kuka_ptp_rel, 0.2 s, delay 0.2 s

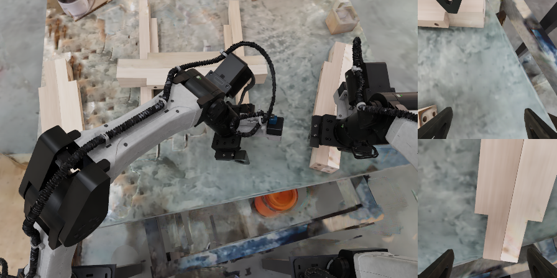R joints 0 85 58 -53 0 12, 287 -298 92, 18 0 -98, -19 -98 -3, 82. L joints -45 126 103 -49 32 55, 284 -109 94, -19 -56 -81, -96 27 3, 82. Camera 56 6 723, 36 -4 -93, -4 -100 3

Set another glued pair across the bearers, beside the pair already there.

R: PTP_REL {A1 -0.05, A2 0.22, A3 -0.87, A4 0.36, A5 0.48, A6 1.27}
R: GRIP(83.0)
L: PTP_REL {A1 0.00, A2 0.02, A3 0.15, A4 -0.19, A5 0.01, A6 0.00}
L: GRIP(82.8)
